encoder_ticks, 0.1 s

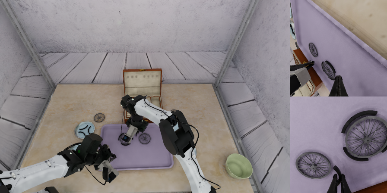R joints 39 133 111 -67 0 -111, 354 -24 37, -1 0 -100, 52 86 0, 7. L joints -40 69 26 -8 13 106, 204 86 63, 33 -56 -76, -38 66 -65, 0. Camera -120 -51 869, 66 -2 -75, -1 -100 1
2490,3562,3308,1281,2043,789,7,1596,2834,2344,1960,2199,3253,0

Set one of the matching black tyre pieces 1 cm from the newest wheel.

2494,3566,3311,1279,2047,782,2,1596,2834,2344,1960,2199,3253,0
